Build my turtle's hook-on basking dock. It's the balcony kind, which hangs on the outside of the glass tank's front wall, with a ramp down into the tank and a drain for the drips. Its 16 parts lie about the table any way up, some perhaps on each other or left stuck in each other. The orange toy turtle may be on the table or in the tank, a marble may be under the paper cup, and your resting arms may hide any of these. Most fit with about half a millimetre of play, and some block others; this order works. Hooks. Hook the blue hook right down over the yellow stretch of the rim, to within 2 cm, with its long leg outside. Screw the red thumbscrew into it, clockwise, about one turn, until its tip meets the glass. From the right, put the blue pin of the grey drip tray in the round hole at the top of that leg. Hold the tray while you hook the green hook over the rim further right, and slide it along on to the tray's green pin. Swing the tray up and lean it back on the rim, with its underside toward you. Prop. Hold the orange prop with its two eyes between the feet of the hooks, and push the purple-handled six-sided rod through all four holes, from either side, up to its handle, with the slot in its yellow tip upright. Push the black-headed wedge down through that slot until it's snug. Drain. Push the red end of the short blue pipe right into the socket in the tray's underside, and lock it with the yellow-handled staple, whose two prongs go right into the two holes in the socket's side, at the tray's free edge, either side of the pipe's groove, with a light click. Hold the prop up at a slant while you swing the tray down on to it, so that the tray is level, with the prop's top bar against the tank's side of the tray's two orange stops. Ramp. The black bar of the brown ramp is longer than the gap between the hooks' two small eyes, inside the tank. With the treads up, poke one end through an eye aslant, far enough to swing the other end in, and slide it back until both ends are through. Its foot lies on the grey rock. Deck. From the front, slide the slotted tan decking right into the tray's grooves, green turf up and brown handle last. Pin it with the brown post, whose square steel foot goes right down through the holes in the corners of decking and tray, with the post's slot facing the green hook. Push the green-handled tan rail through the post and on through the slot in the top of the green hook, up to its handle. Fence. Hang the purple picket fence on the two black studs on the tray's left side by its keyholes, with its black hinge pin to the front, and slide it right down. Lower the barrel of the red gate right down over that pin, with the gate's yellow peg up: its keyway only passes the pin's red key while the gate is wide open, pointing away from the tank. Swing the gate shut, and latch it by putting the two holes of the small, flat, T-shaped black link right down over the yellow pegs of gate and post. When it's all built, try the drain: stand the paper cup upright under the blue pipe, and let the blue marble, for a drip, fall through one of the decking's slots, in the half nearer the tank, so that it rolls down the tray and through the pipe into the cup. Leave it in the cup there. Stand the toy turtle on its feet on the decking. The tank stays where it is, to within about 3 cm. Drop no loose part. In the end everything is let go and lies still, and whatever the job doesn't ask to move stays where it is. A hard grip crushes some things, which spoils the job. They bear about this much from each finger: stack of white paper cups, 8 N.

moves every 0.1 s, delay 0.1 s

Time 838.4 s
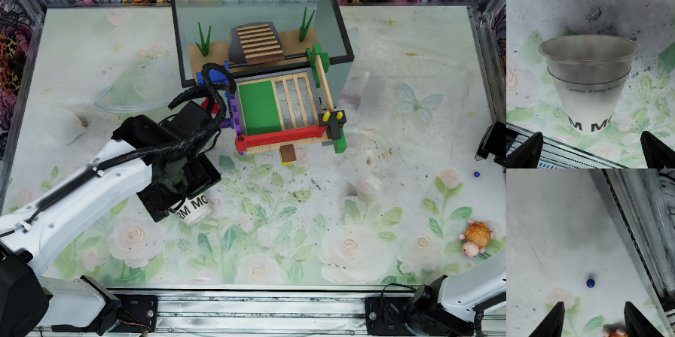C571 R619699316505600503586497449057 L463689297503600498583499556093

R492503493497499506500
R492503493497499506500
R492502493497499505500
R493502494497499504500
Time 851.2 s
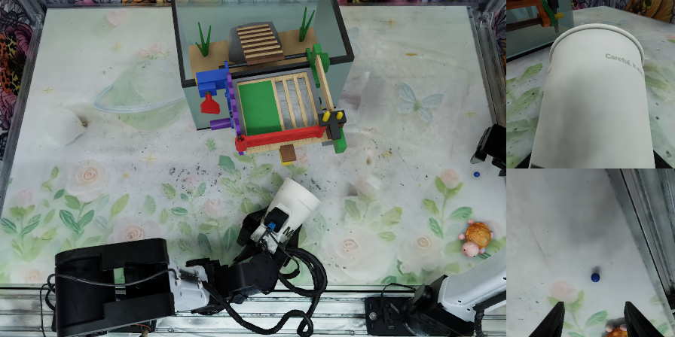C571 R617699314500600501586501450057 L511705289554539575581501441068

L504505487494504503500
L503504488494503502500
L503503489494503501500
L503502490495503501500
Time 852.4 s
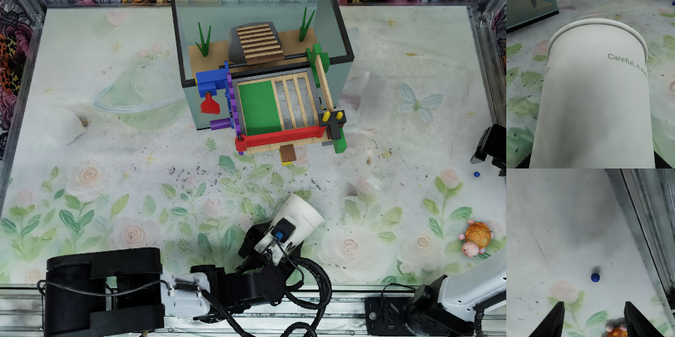C571 R617699314500600501586501450057 L512709283555548568578501437068

L502497498
L502497499
hold
hold
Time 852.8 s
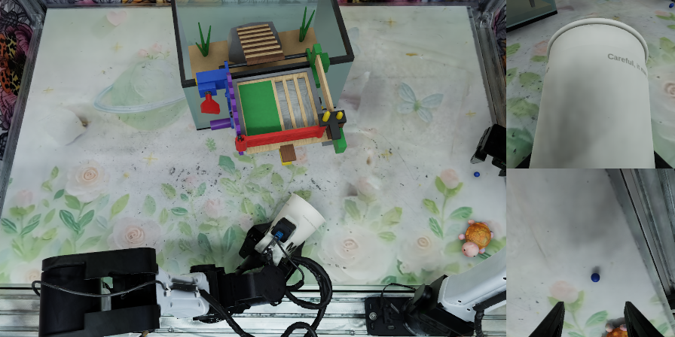C571 R617699314500600501586501450057 L513708282556549567577499436068

hold
hold
hold
L500499500500500500526
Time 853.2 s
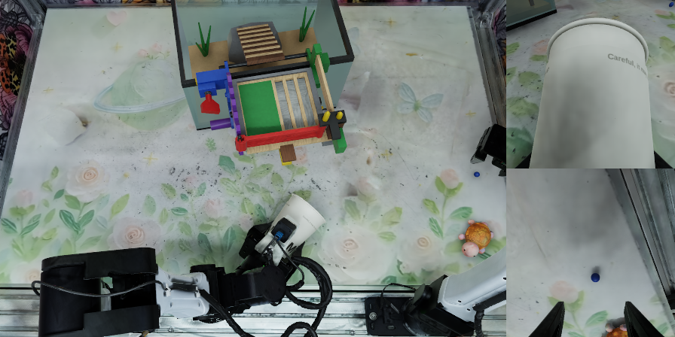C571 R617699314500600501586501450057 L513708282556549567577499436068

L500499500500500500526
L500500500500500500514
hold
hold
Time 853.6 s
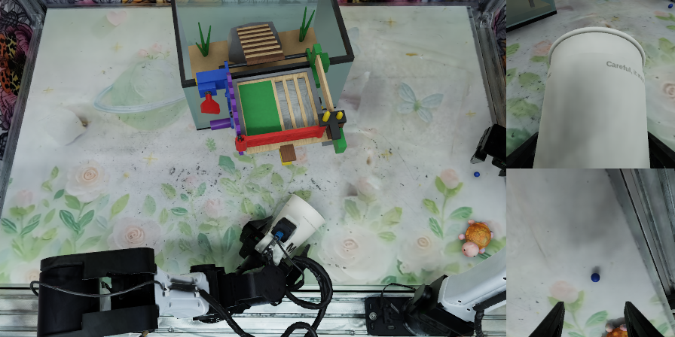C571 R617699314500600501586501450057 L513708282556549567577499436093

hold
L500496502494501506500
L501490503488501511500
L503488503483502514500
L498496504480501518500
L489513501478502525500
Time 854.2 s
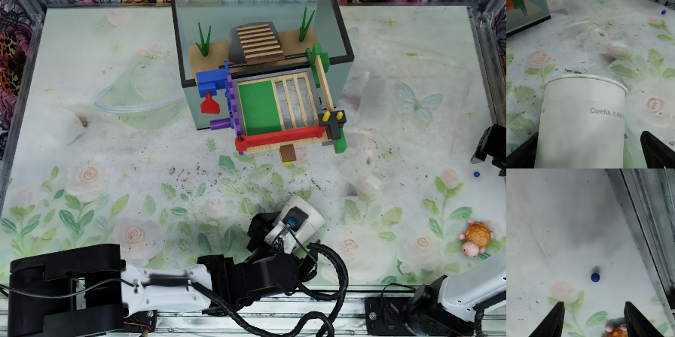C571 R617699314500600501586501450057 L519698284555557561576495436093

L484522498476503528500
L483520496475503528500
L484520496475503527500
L483522494474503528500
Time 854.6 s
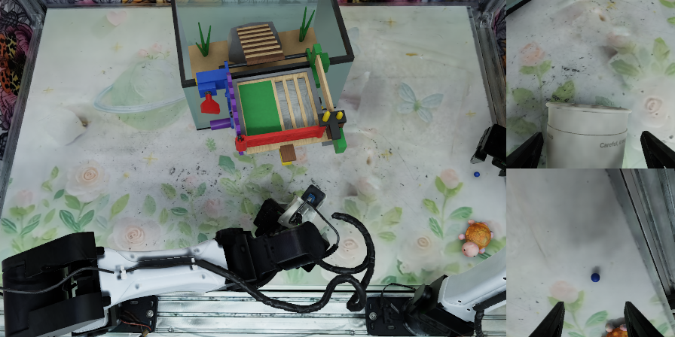C571 R617699314500600501586501450057 L520697286544577546575496435093

L481522493474503528500
L481519493474503527500
L480516493474503527500
L480515492473504527500
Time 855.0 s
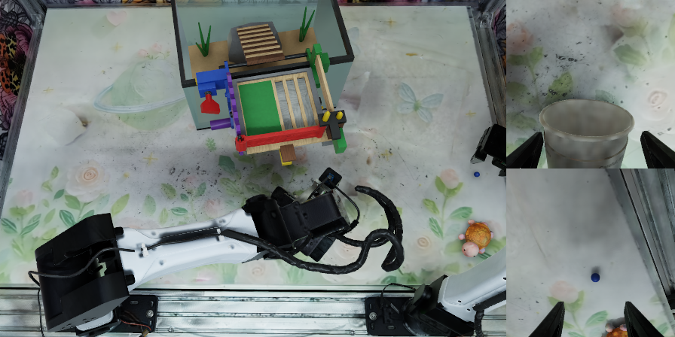C571 R617699314500600501586501450057 L521697288527592527575497434093

L479513491473504527500
L478514489479504521500
L476514487486503516500
L476513487491502512500
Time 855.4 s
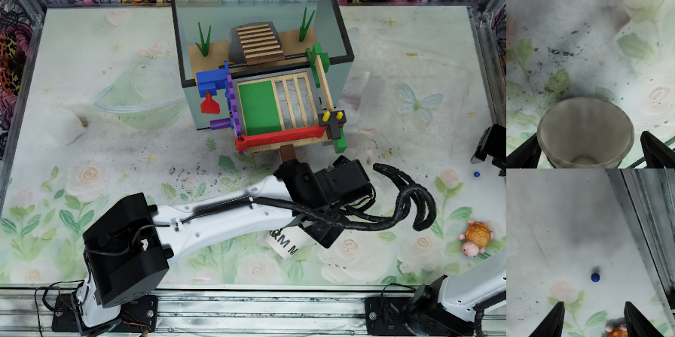C571 R617699314500600501586501450057 L521697288513599510574497433093

L482511492494502509500
L487510495496501507500
L490510497496501506500
L492509498497501505500
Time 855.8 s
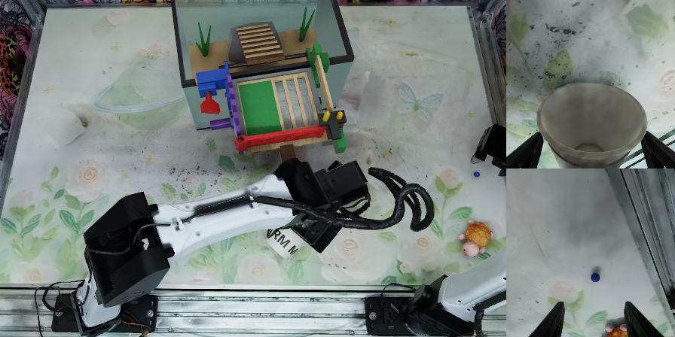C571 R617699314500600501586501450057 L518698286508599506573498432093

L494507500498500503500
L497502501
hold
hold
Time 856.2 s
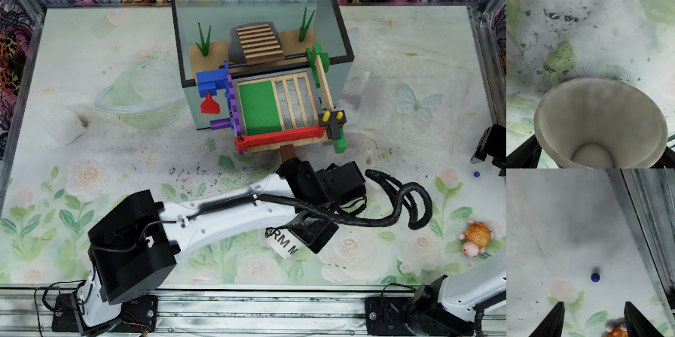C571 R617699314500600501586501450057 L517700286505600505573499432093

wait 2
L502502500500502500500
L504505501500503500500
L505507501500504500500
L507509501500505500500
L507507502500504500491
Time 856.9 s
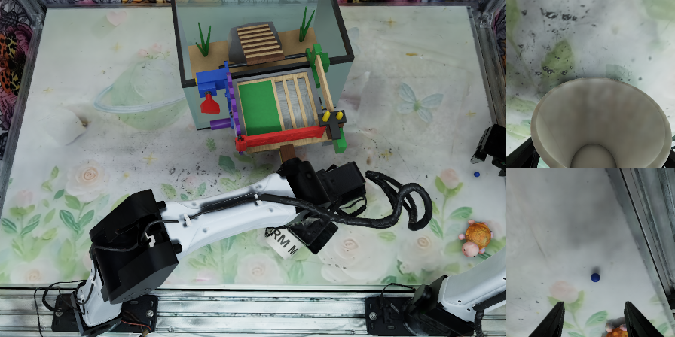C571 R617699314500600501586501450057 L516702286504600504571500430093

L507503502500502499491
L507500502501501498495
L506499502
L506499502
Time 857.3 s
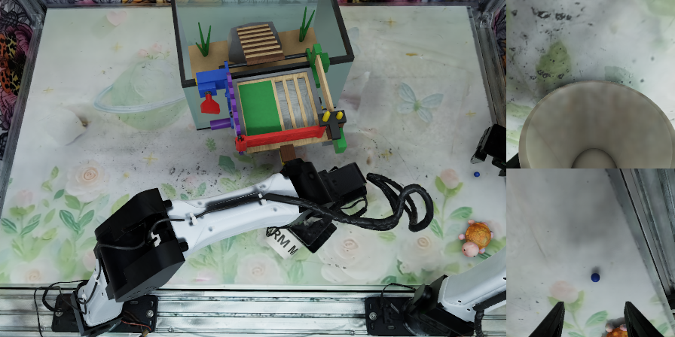C571 R617699314500600501586501450057 L517703286504600503570500429085

L505499501
L505499501
L504500501
L503500500
